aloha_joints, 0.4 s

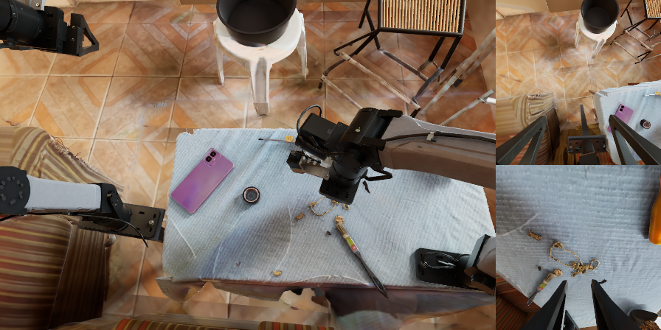R joints 65 102 75 -63 1 -10, 130 -110 66, -1 -2 -100, 97 -25 0, 35. L joints 11 77 99 -85 7 12, 276 436 304, 47 -3 -88, -4 -100 1, 92. Camera -84 -1 715, 35 14 -93, 16 -98 -9
[0.199, 1.336, 1.732, -1.477, 0.130, 0.206, 1.00, 1.140, 1.781, 1.303, -1.098, 0.011, -0.176, 0.38]

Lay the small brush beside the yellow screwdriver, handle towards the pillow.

[0.199, 1.336, 1.732, -1.477, 0.130, 0.206, 1.00, 1.287, 1.556, 1.086, -1.080, 0.030, 0.243, 0.37]
